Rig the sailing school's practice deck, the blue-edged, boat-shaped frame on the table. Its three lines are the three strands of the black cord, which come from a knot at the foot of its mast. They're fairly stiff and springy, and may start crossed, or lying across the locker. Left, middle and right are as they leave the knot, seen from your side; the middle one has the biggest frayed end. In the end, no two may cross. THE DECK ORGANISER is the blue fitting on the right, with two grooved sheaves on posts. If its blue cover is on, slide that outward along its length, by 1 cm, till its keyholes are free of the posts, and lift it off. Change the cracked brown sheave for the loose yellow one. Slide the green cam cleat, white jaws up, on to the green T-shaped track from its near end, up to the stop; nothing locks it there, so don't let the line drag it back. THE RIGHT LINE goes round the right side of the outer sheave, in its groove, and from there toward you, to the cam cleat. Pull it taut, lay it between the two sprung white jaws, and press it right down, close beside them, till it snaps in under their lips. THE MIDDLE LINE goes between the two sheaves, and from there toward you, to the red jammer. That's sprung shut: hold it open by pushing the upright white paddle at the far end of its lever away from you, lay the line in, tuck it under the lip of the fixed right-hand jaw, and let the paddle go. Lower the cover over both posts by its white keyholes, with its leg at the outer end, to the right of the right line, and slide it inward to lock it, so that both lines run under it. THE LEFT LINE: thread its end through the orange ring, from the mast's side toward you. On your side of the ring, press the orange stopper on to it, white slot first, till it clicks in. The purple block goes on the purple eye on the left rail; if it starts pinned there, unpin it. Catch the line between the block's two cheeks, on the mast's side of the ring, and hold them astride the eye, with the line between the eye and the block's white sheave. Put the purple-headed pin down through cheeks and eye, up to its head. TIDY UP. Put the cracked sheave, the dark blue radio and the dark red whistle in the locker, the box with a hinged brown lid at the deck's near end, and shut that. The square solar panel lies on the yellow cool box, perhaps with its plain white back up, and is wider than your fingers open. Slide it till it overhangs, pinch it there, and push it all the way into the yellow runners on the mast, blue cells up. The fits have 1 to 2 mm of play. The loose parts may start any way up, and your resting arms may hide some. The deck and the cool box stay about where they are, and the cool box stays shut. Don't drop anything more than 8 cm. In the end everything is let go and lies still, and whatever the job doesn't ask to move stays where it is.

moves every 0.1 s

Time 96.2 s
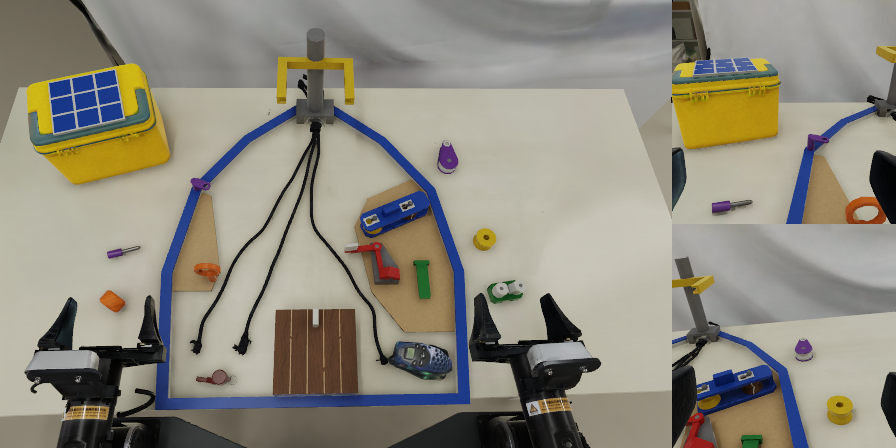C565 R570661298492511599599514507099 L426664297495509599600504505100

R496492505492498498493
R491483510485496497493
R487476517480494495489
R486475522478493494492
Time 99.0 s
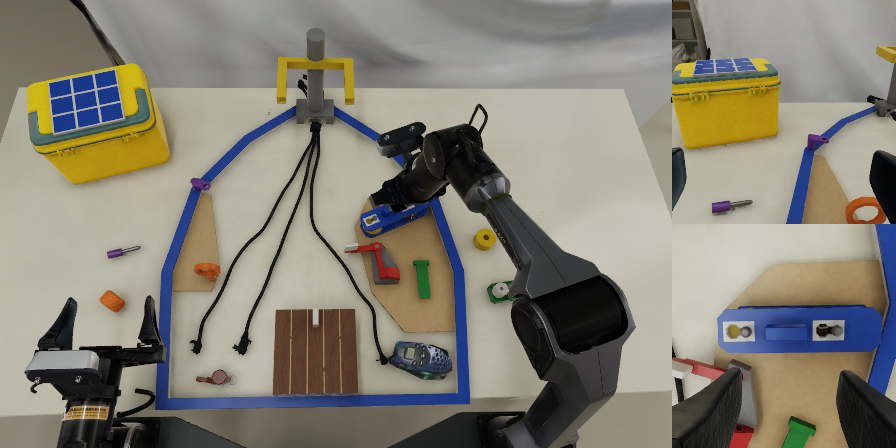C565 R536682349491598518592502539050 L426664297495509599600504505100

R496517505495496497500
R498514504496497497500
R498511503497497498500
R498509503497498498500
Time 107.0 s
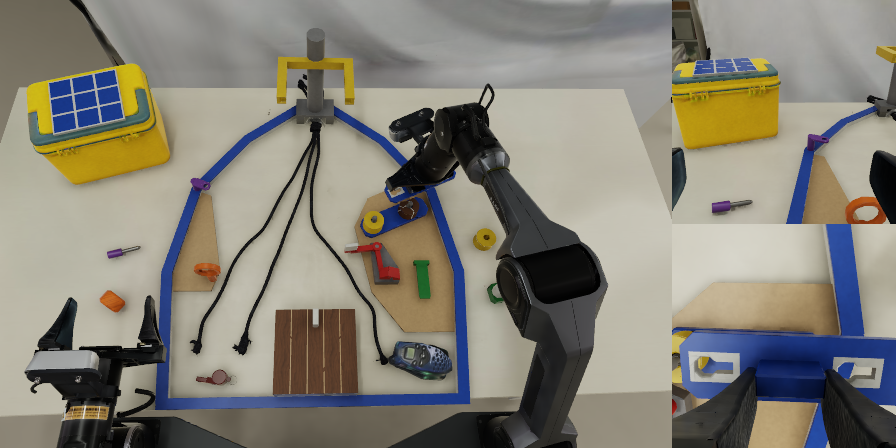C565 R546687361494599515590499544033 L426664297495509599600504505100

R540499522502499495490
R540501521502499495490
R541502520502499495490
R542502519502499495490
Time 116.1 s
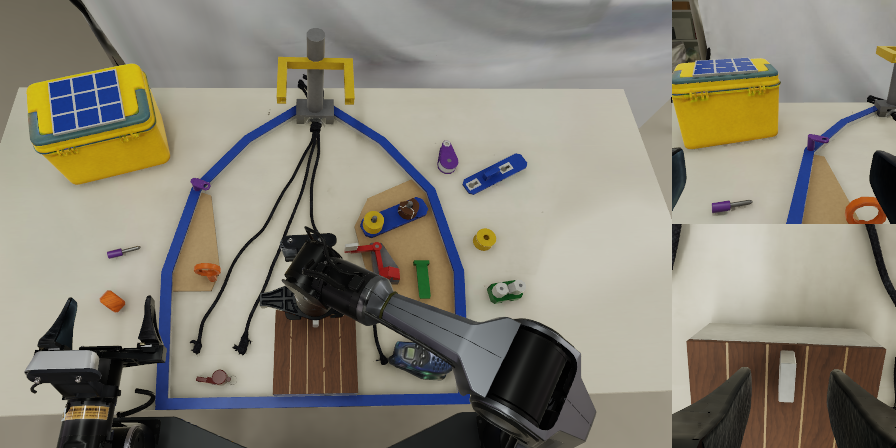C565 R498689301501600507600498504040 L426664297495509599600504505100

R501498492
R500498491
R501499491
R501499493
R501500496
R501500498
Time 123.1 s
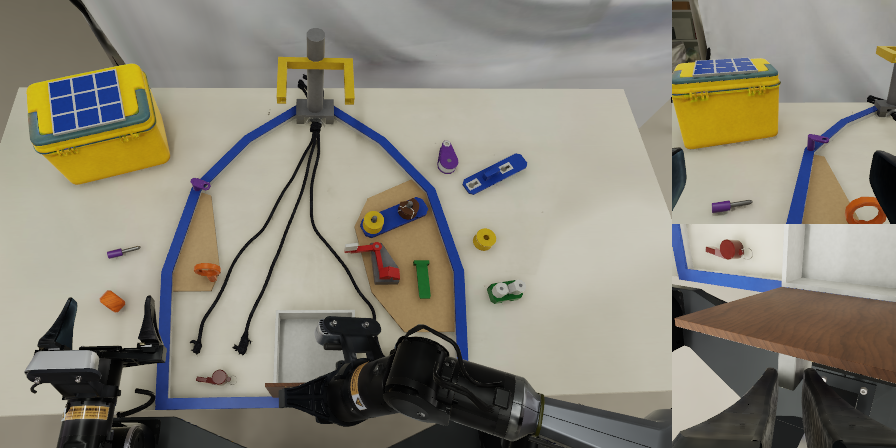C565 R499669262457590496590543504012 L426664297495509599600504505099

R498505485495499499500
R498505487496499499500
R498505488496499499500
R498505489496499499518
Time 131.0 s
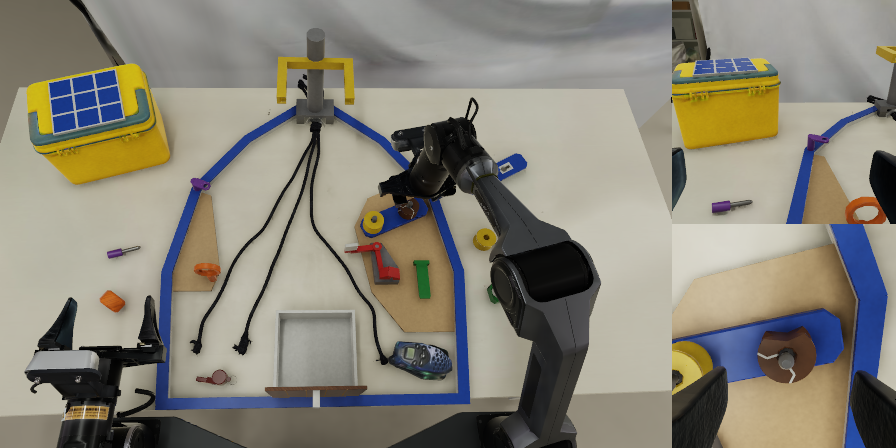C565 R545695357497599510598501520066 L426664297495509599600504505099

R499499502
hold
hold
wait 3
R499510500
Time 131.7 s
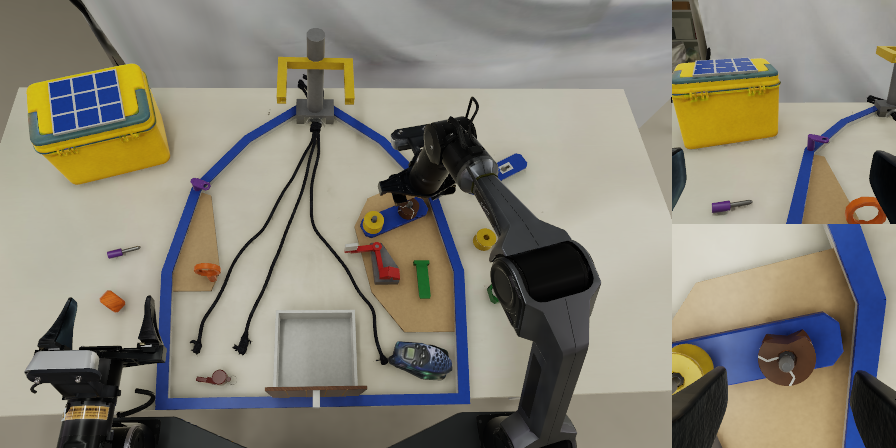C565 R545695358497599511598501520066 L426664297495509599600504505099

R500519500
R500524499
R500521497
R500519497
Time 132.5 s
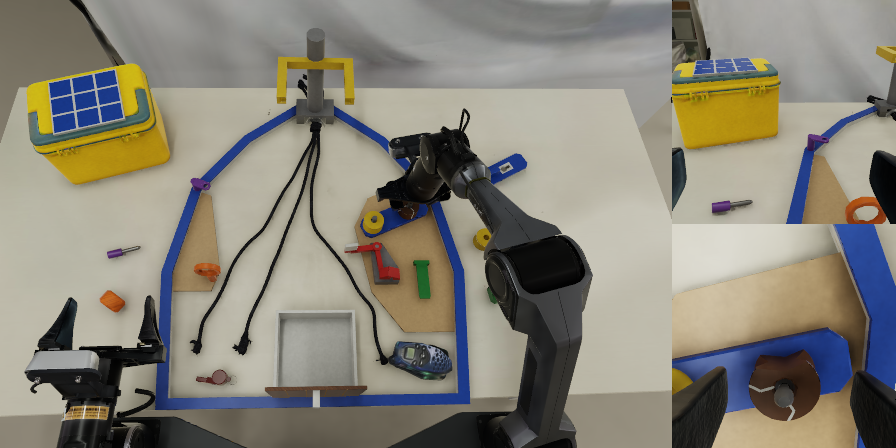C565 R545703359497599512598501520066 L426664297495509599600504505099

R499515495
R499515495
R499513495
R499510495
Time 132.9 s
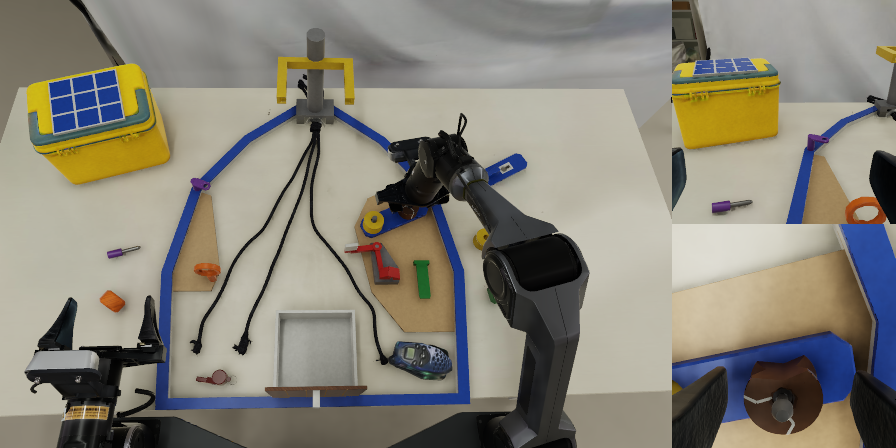C565 R545706359497599512598501520066 L426664297495509599600504505099

R499507495
R499506495
R499505495
R498505495498500499495
R499505495499500499495
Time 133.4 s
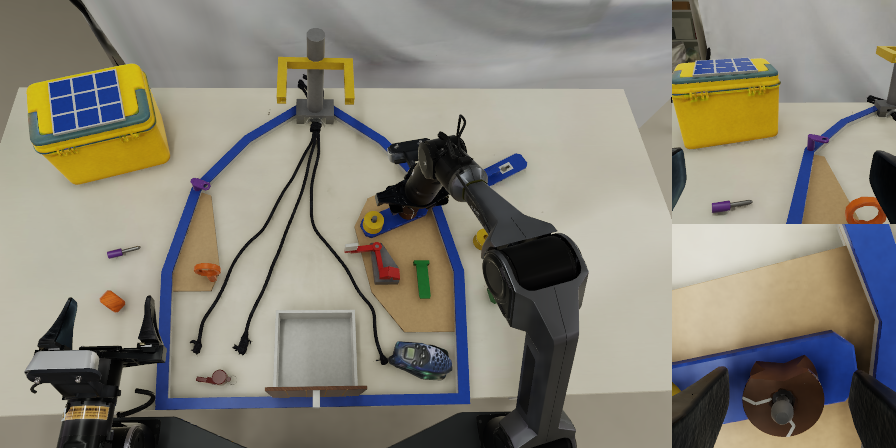C565 R545707359497599512598500520063 L426664297495509599600504505099

R498503496499500500490
R499501498500500500490
R499499501500500500490
R499499501500500500490
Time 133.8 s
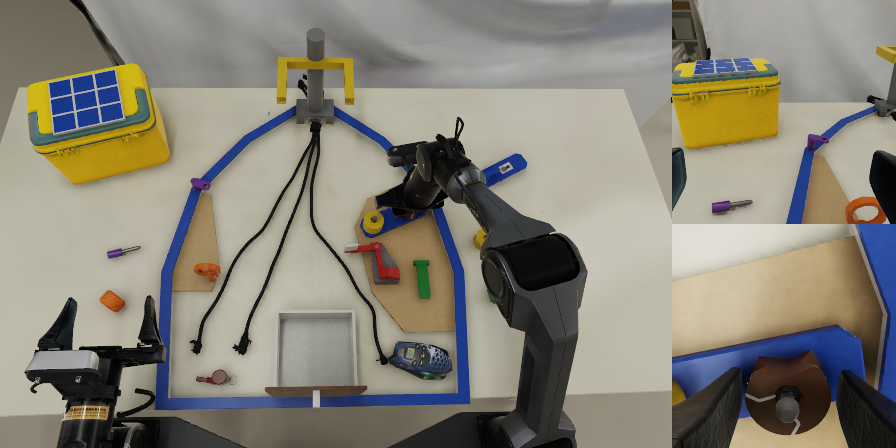C565 R545708358497599511598500520048 L426664297495509599600504505099

R499499501500500500490
R500499501500500500490
R500499501500500500490
R500499501500500500490
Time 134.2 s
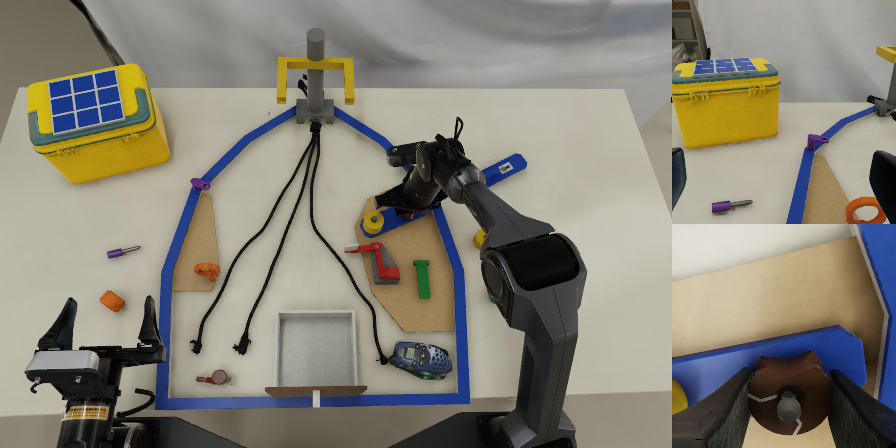C565 R545708358497599511598500521038 L426664297495509599600504505099

R500499500500500500495
R500499500500500500495
R500499500500500500495
R500499500500500500505
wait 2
R500487500
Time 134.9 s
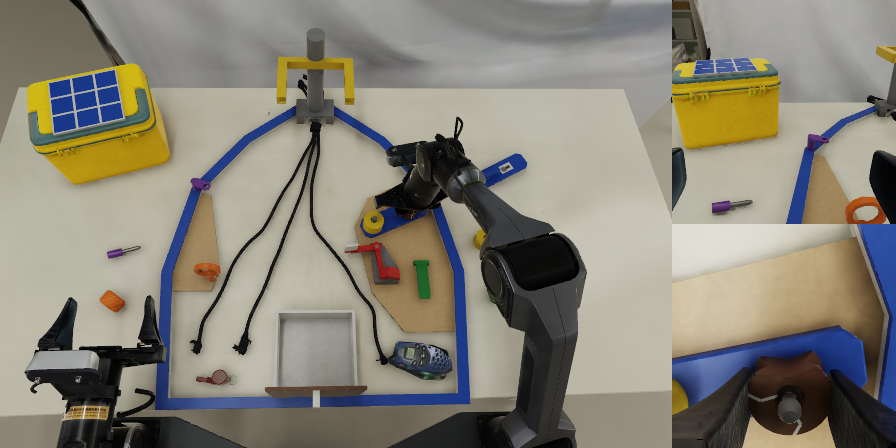C565 R545708358497599511598500521038 L426664297495509599600504505099

R500476500
R500466501
R500459501
R489465493502493500500
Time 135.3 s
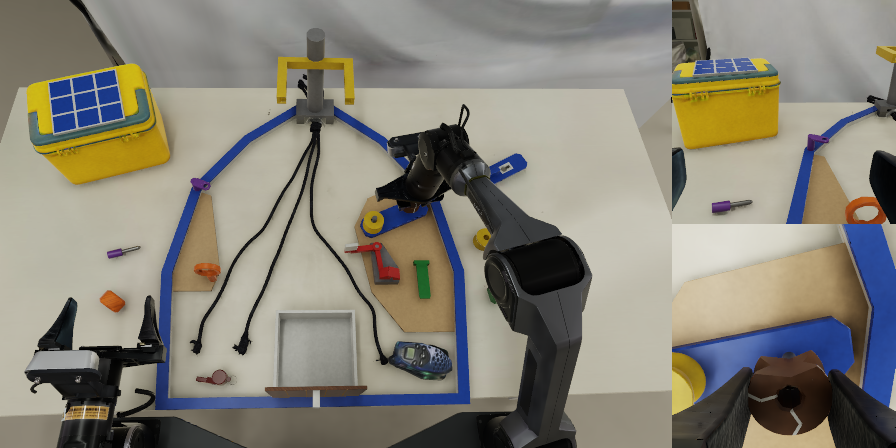C565 R545701358498600509598500521038 L426664297495509599600504505099

R478473484502486500500
R477483483501486500500
R473491476499483500500
R471496471498481500500
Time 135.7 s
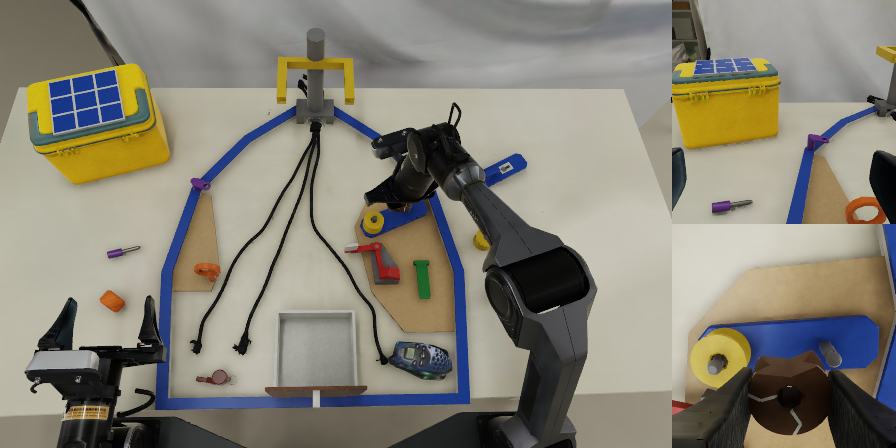C565 R537693353496599512593500536038 L426664297495509599600504505099

R477497474498484500500
R475497472499483501500
R474497469499481501500
R478497473500484501500
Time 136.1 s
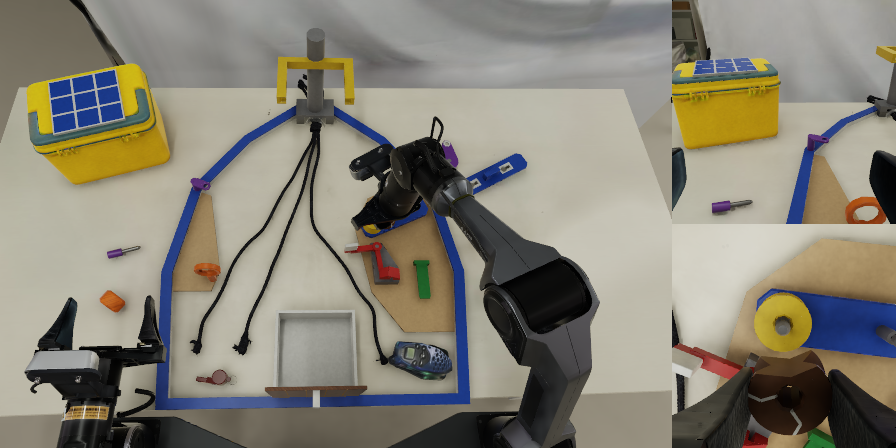C565 R529693344495600508585500553038 L426664297495509599600504505099

R476497473501482501500
R475497471501481501500
R479497476501484501500
R479498473501483501500
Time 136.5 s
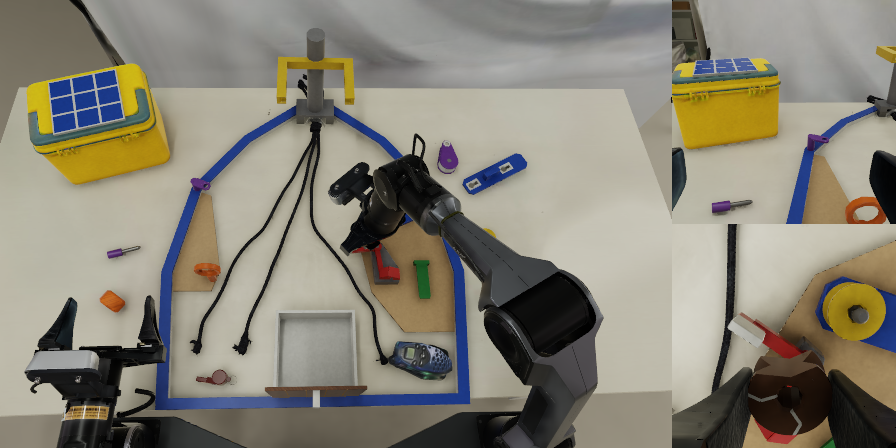C565 R522692335494600506573500568038 L426664297495509599600504505099

R478498469501481502500
R482498474501484502500
R482498471501482502500
R482499468501481502500
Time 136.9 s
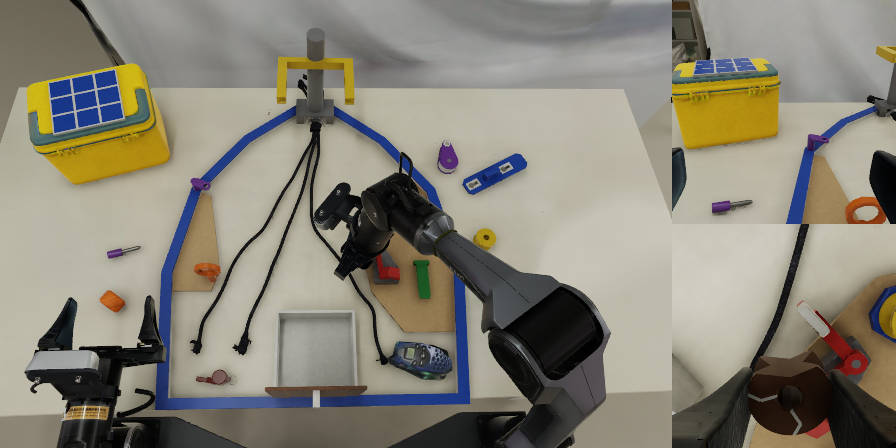C565 R518692327492600505561501579038 L426664297495509599600504505099

R485499473501484501500
R485499470501483502500
R485499466501481502500
R488500473501484502500
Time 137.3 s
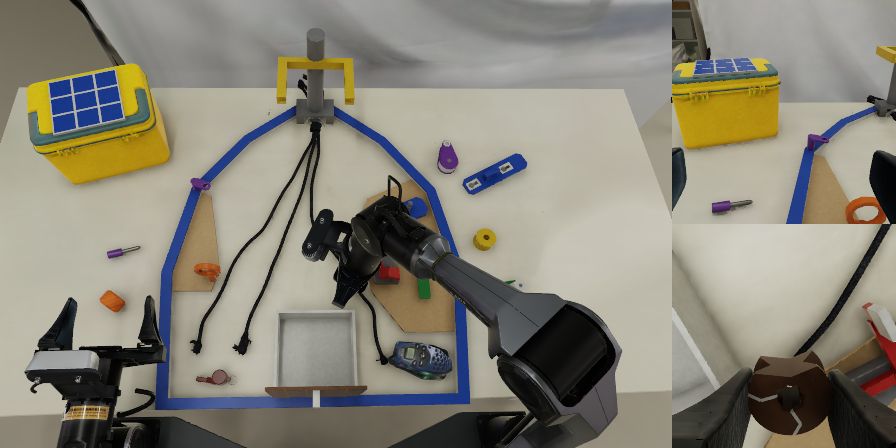C565 R513691316491600503542501591038 L426664297495509599600504505099

R488500470501483502500
R489501466501481502500
R491501472500485502500
R492501469500483502500
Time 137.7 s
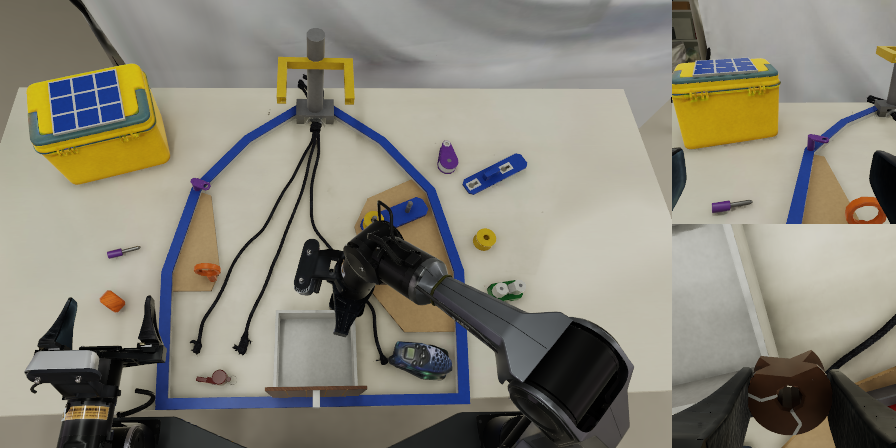C565 R510692307490599501526502597038 L426664297495509599600504505099

R492502465500481502500
R494501472501484502500
R495505470501483502500
R496508466501482502500
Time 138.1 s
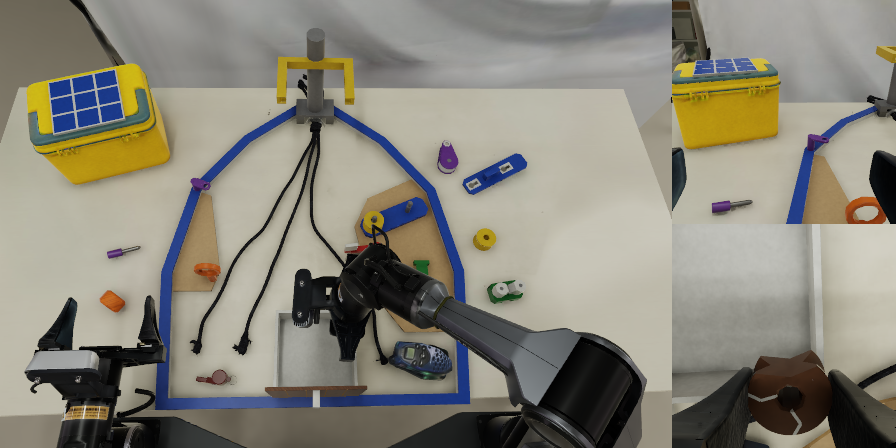C565 R508693296489599499505502600038 L426664297495509599600504505099

R497507474501486502500
R498504485500492502500
R498513495500497502500
R499523498
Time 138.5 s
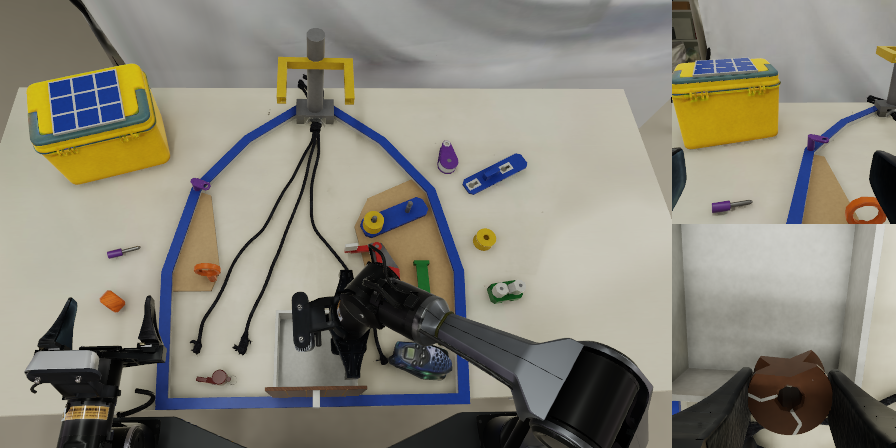C565 R508695292488599498496502600038 L426664297495509599600504505099

R500523498
R500524498
R500522498
R500522498
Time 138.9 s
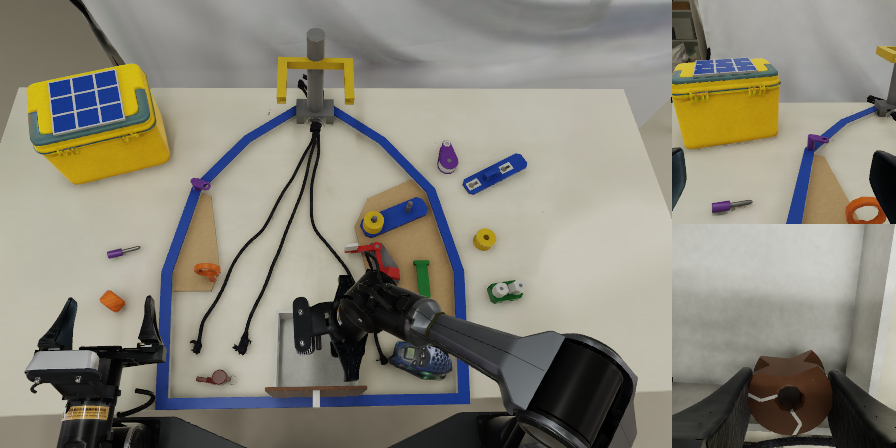C565 R508702292488599498495501600038 L426664297495509599600504505099

R500520497
R500516497
R501514498
R501513498
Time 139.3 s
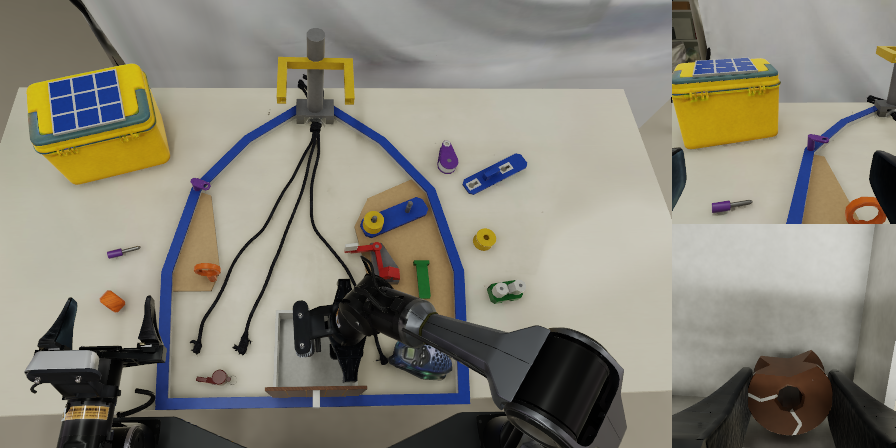C565 R508706292488599498495501600038 L426664297495509599600504505099

R501513497
R502513497
R502512497
R502509497
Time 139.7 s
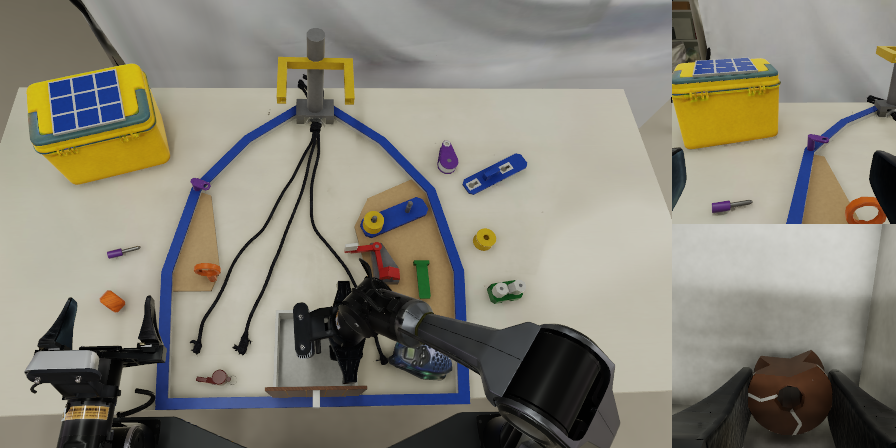C565 R508708292488599498495501600038 L426664297495509599600504505099

R501507497
R501505497500500500514
R502504497500500500507
R502504497
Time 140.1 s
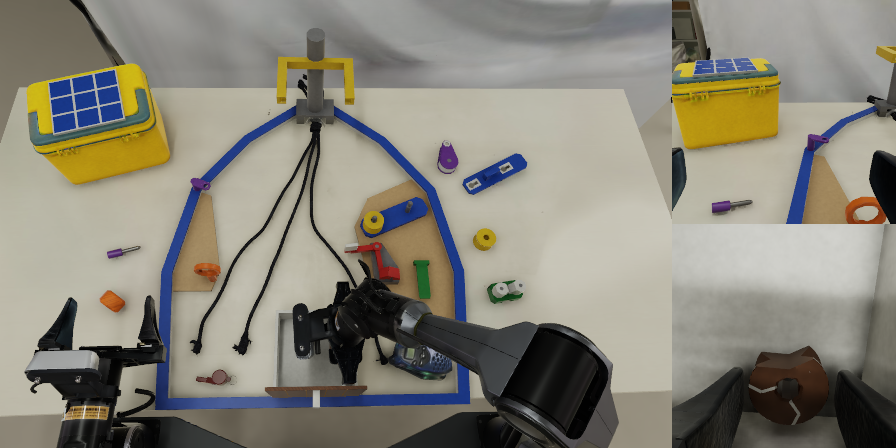C565 R508709291487599498495501600047 L426664297495509599600504505099

R502504498
R502503498
R501502499
R501502499
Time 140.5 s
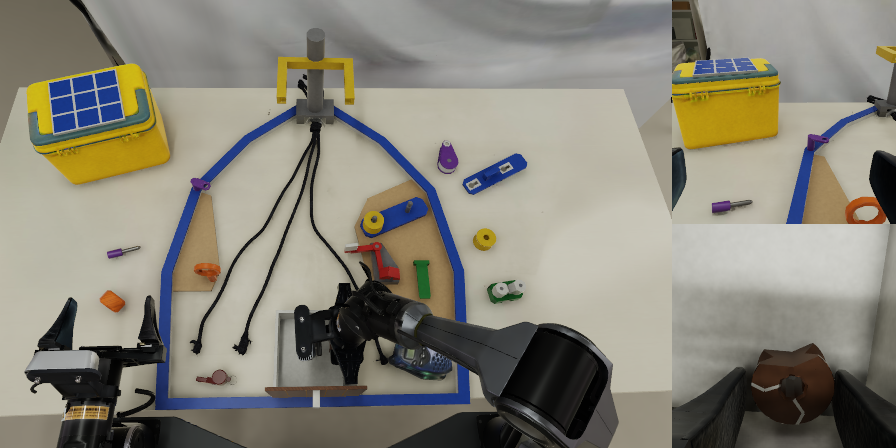C565 R508710291487599498495501600045 L426664297495509599600504505099

hold
hold
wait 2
R499485500 L502503501497500496494
R497470501 L503506501494501491494
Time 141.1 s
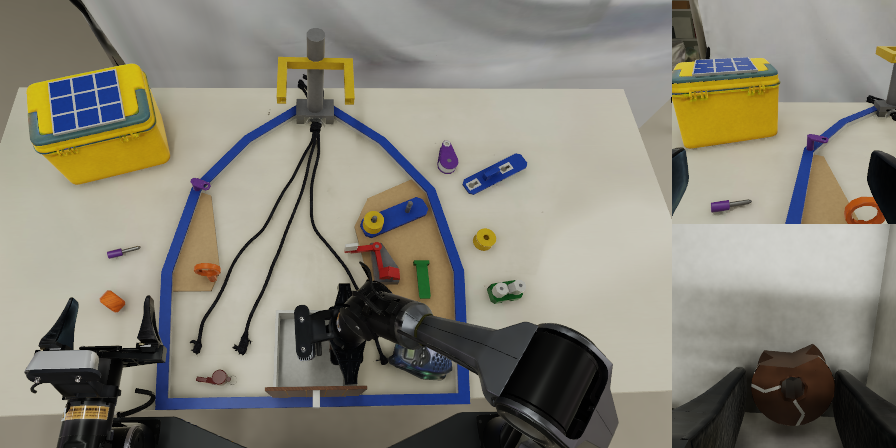C565 R508709291487599498495501600045 L426665297495509599600503505096

R495457502499500501500 L504509501491501488500
R496463502 L504508501492501490500
R503464509500504500500 L505509501491501488494
R510463516501510499500 L506510501490501486494
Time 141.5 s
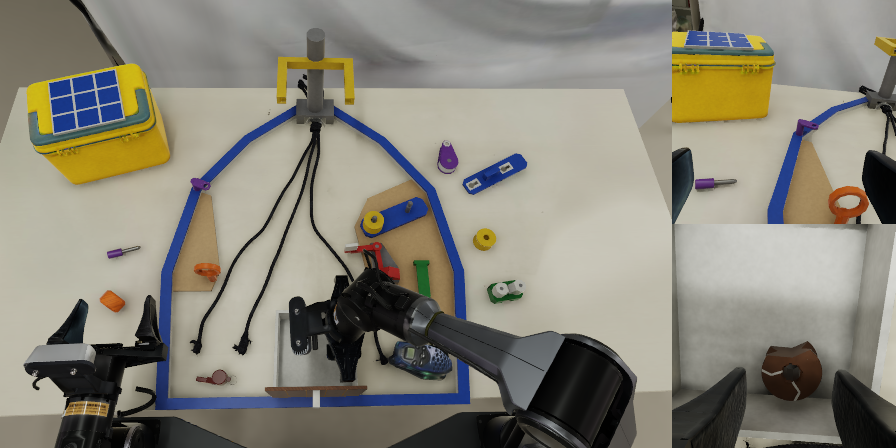C565 R506700291486599496495503600045 L427667297497516599600493505091

R512461519501511499500 L507510501489501486500
R517464525502516499506 L508512500487500484494
R521469530502520499506 L509514500485500482494
R518478525502516499500 L507511500489500486500
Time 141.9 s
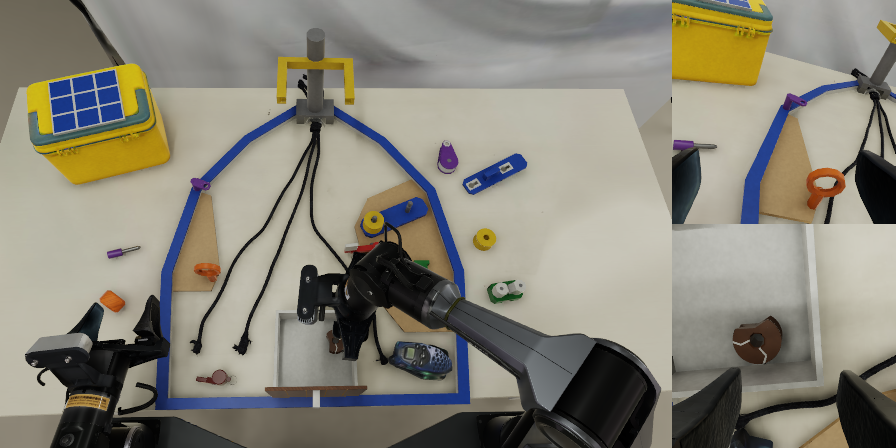C565 R510689299486599499513502599051 L429671297501530595597475507083

R520480526502517499500 L508512499488499486494
R523481529501520499500 L509513498486499484494
R528480533502524499500 L511515497483498481491
R531480535502525499500 L512516496482497480494
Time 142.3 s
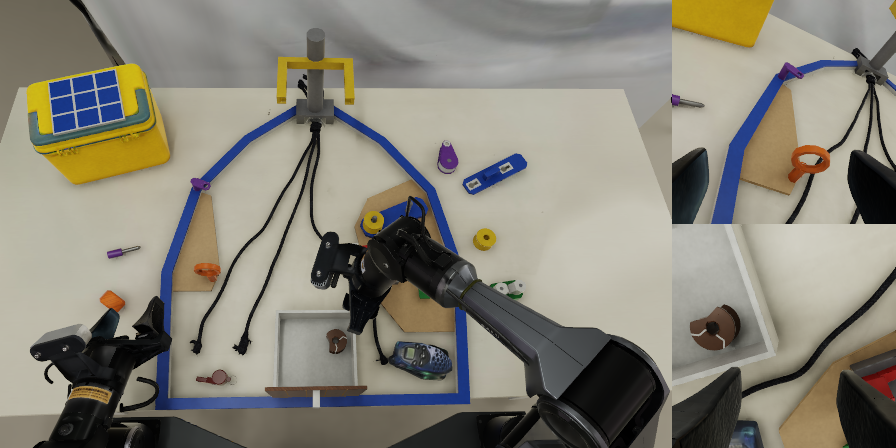C565 R516686308487599503534502594051 L432675297505543590591460514074

R533482533502525499506 L513516495481496481491
R535483532502525499506 L513516495481496482494
R536484531502526499506 L514515494480495482491
R537485530501526499500 L514515493480494483494
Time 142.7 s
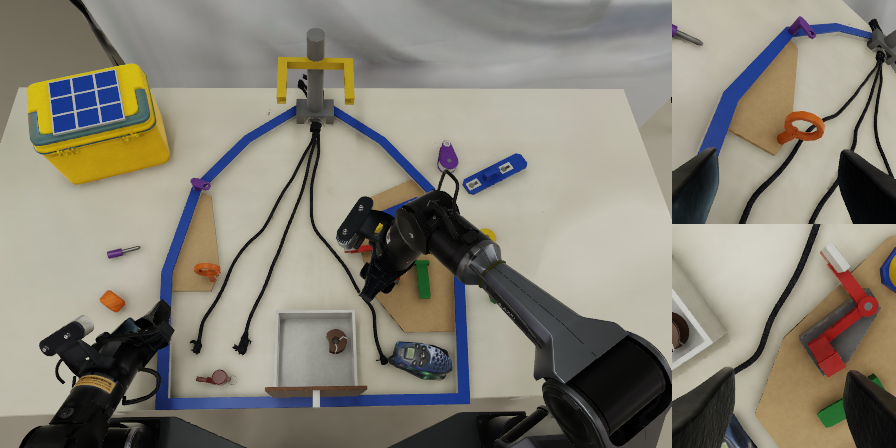C565 R526682318488599507559501581058 L436679295511558581580446528062

R539487528501526499500 L514515492479493483491
R540489527501525499500 L514515491479492484494
R541491525501525499500 L512514490479492487491
R542491524501525499500 L512514489479492488494
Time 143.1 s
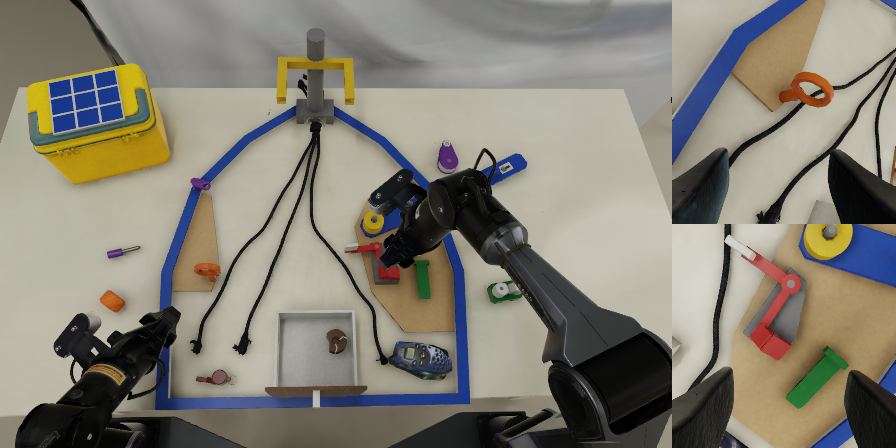C565 R537679327490599511578501562059 L440683293518572568565440547051

R543491522501526499506 L511513489479491489491
R544491521501526499506 L511513488478491489494
R546492519501526499506 L512512487478490490491
R547493517500526499500 L513512486477490490494
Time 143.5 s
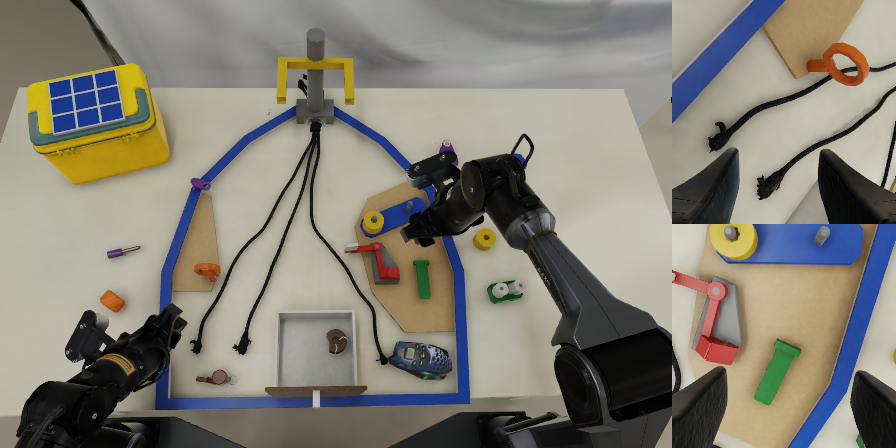C565 R550678334493599514592501538067 L444687290521583552552446566040

R548494515500526499500 L514511485477488491492
R548494513500526499500 L514511484477489492494
R548495511501526499500 L514511483477488493500
R549496510501525499500 L513510483476488494500
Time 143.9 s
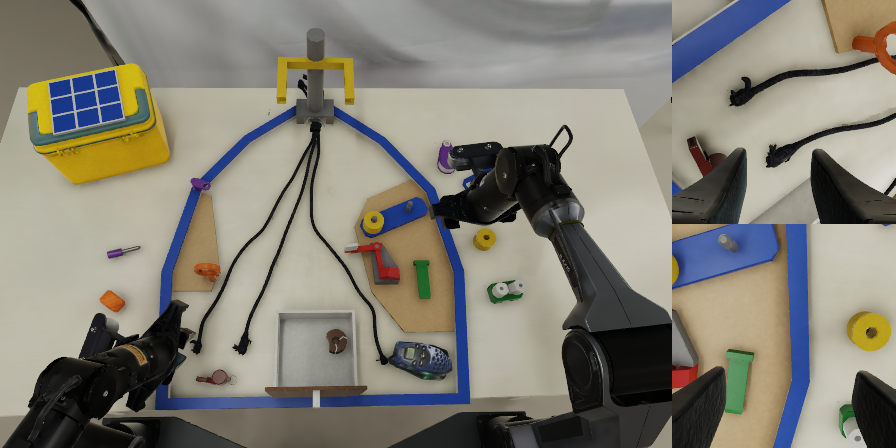C565 R564678338497599515599502511067 L448690286523591535538459583034

R550500508501525499500 L513509482476487494500
R550502506500525499500 L513509482476487495500
R536501505501518498500 L510506486483492497500
R529511505501514498500 L509506486484492498500
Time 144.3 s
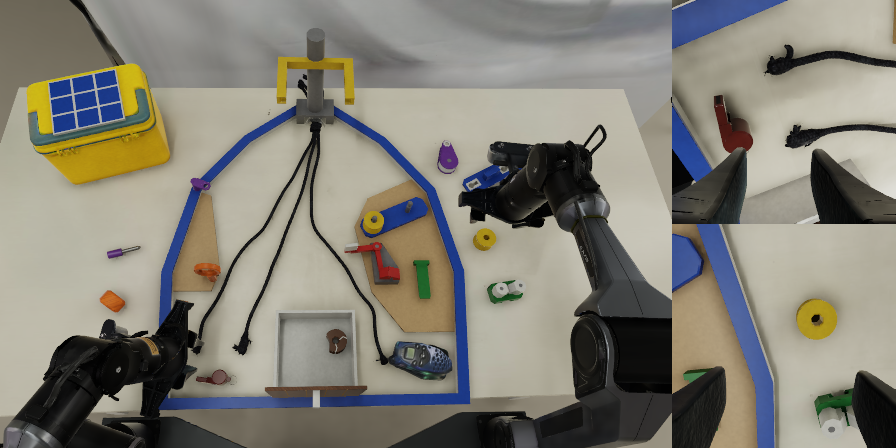C565 R576680339500599514599502488067 L451692282525595518524476594034

R525520505502512498500 L509505486484492499500
R524525504501511499500 L508505486484492499500
R518526502501508499500 L508507487486494500500
R512522502501504498500 L507508489489495500500
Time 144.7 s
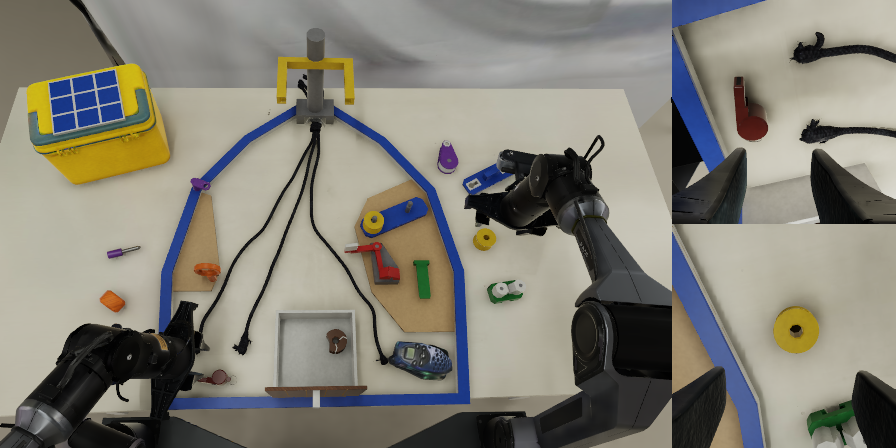C565 R581688340501599514598502478067 L453694280525596508516488598034

R508519502501502498500 L506509491491496500500
R507516502 L505508492493497500500
R506513502 L504507493494498500500
R506510502 L503506493494498500500
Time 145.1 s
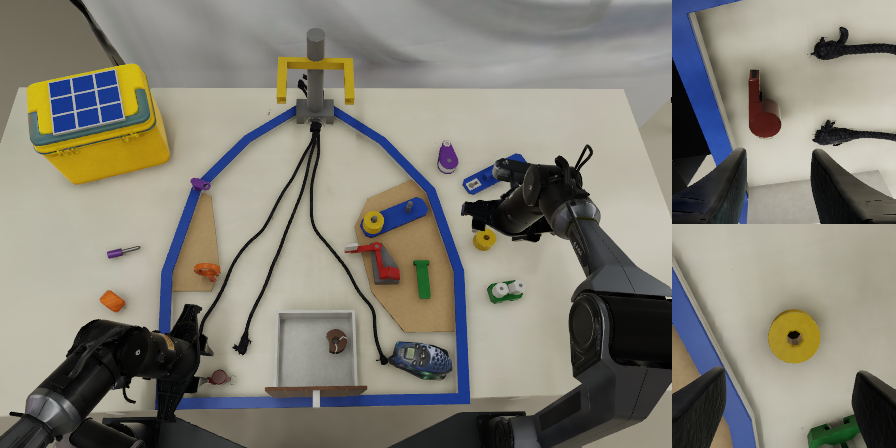C565 R582694340502599514597501478067 L455696278525597503513494599034

R506508502 L503506494495498500500
R506507502 L503506494495498500500
R505507502 L503506494495499501500
R505508501 L503507493495499501500
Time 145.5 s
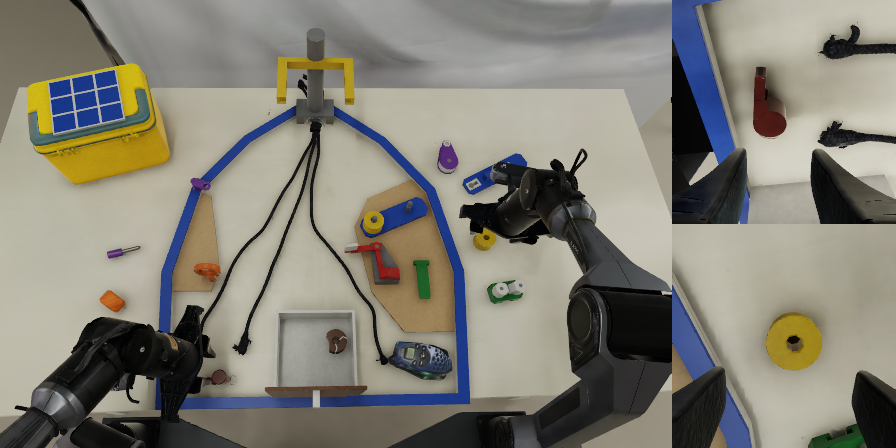C565 R582697340502599514597501478067 L456697277525597500511497599034

R505505501 L502505494496499500500
R505502501 L501504496
R505499501 L500503496
R505499501 L500504496
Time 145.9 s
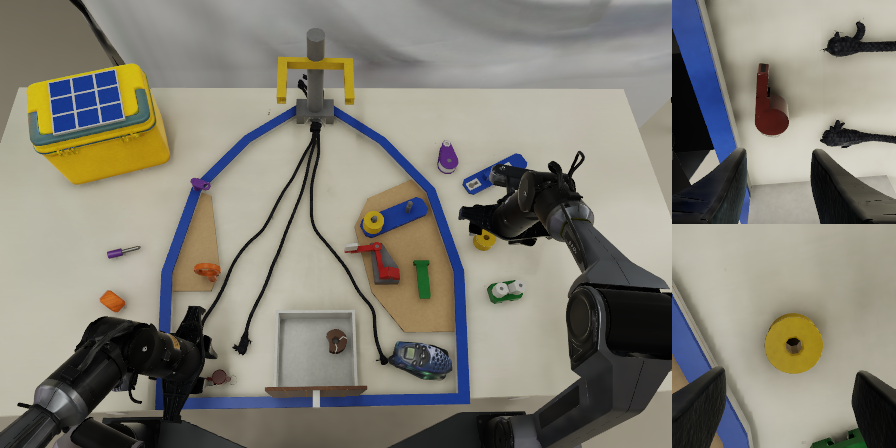C565 R582698340502599515597501477067 L456697277525597499511498599034

R505499501 L500504495
R504499501 L500504495
R503499501 L499503496
R502499501 L499501498
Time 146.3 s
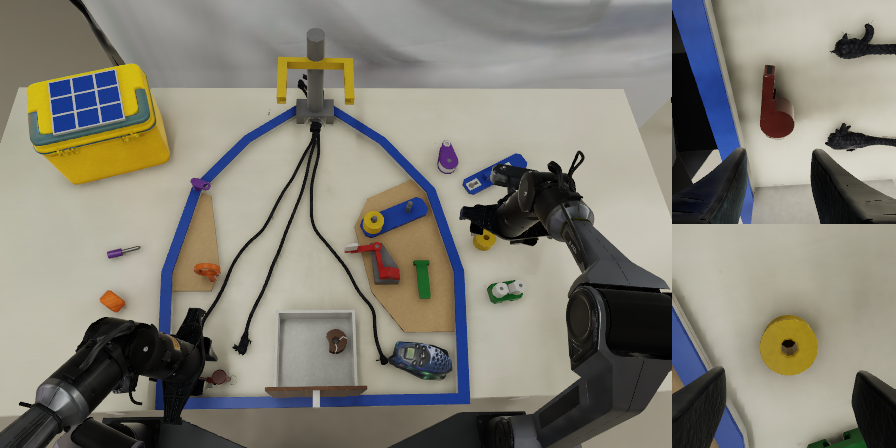C565 R583698340503599515597500477067 L456698276525597498510500599034

hold
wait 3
L500511500500503500500
L500519500500505500500
L500523500501506500500
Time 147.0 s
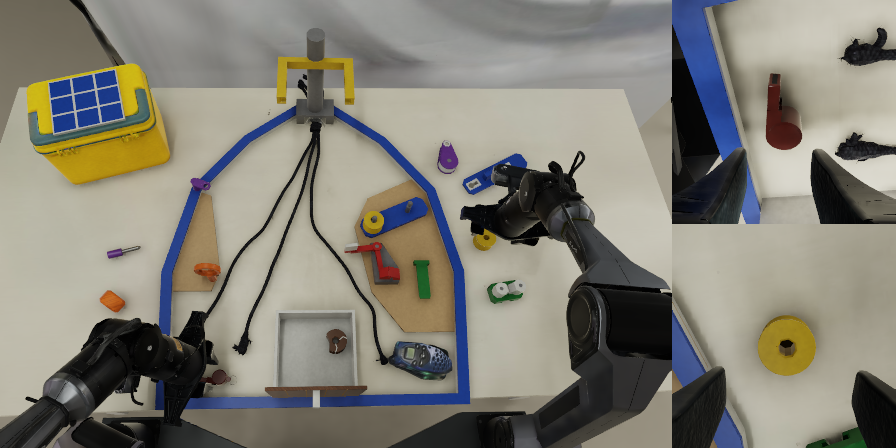C565 R583698340503599515597500477067 L456701275525597495513501599033

L500520502502505500500
L501516502501503500500
L503513501
L503510501
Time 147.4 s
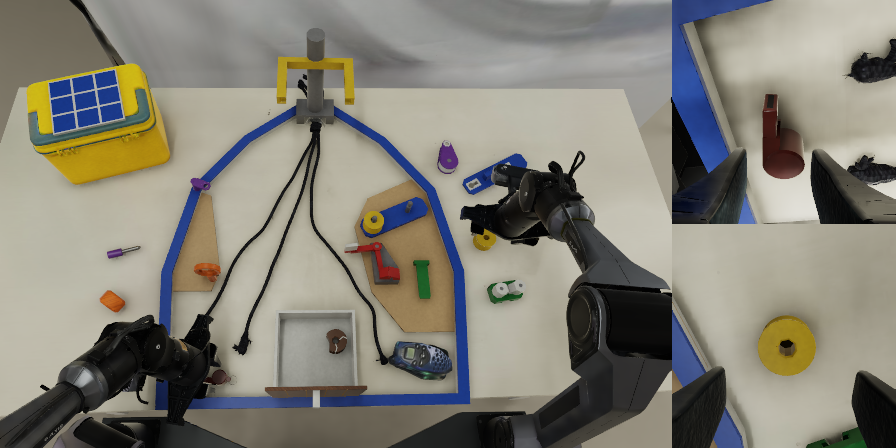C565 R583698340503599515597500477067 L456708276524597494517502599033

L503509500
L503509500
L503506500
L503505500
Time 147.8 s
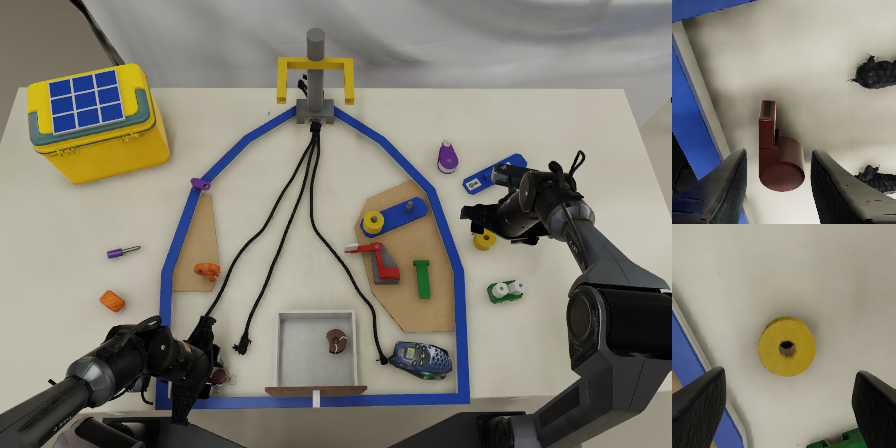C565 R583698340503599515597500477067 L457710276524597494516502599033

L503506500
L502505499
L501503500
L501501500501501500492
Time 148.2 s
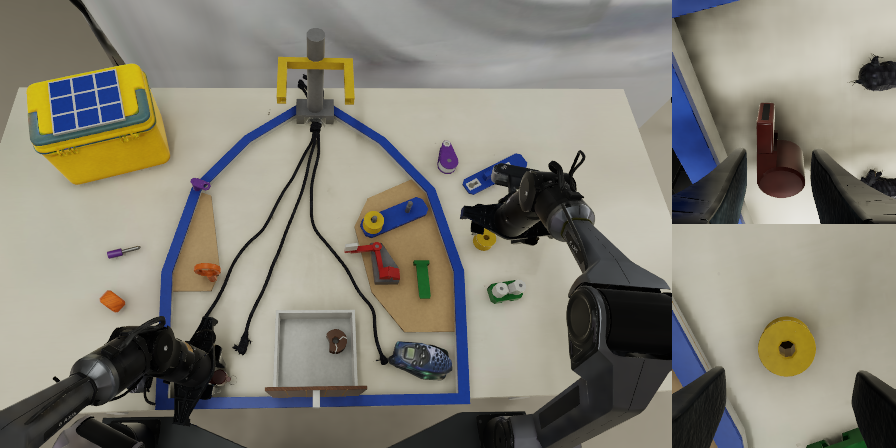C565 R583698340503599515597500477067 L457711276524597494516502599032

L500500500501501500492
L500500499501500500485
L500500499501500500485
L501500500501500500486
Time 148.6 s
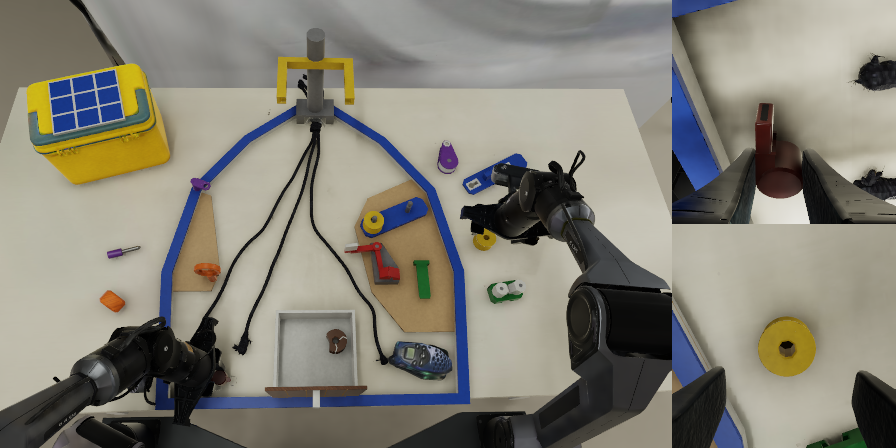C565 R583698340503599515597500477067 L457711276524597495517501599024

L500500500500501500492
L500500500500500500492
L500500500500500500492
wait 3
L503481501500502500490
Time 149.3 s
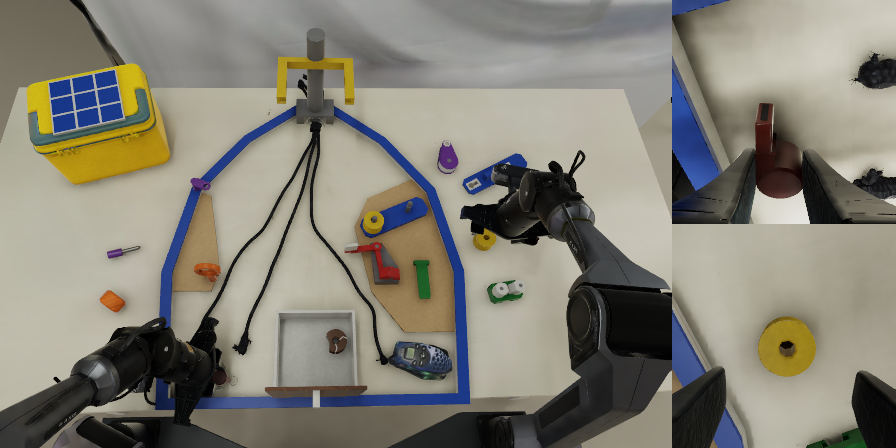C565 R583698340503599515597500477067 L457711276525597495517501599024

L507462503500504499490
L516456508500512500490
L522460511500519501490
L527469512501523501490
